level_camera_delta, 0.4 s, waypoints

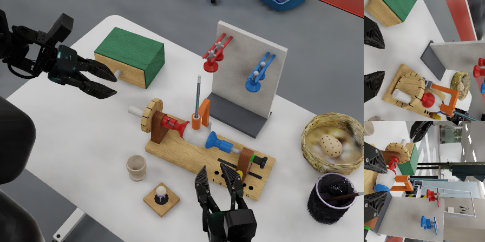R 67 790 447, -15 10 98, 99 0 15, 31. L -176 839 718, 80 60 3, 8 -6 -99, 39. Camera 967, 0 81 59, 100 0 0

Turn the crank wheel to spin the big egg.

R500500500500500500501 L511483462503550490501
